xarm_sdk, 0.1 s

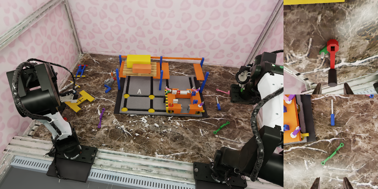R 236 -348 207, 40 -1 -92, -2 -100 0, 30. L 140 439 69, -19 12 -97, -55 -84 1, 30. Camera -278 -32 746, 67 10 -74, 15 -99 0
right.set_servo_cartesian([236.0, -347.7, 207.1, 179.7, -23.8, -0.8])
right.set_gripper_position(263)
left.set_servo_cartesian([139.8, 438.7, 68.7, 179.6, 12.9, -33.3])
left.set_gripper_position(259)

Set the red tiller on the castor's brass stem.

right.set_servo_cartesian([239.0, -347.3, 208.0, 179.9, -24.8, -0.6])
right.set_gripper_position(277)
left.set_gripper_position(264)
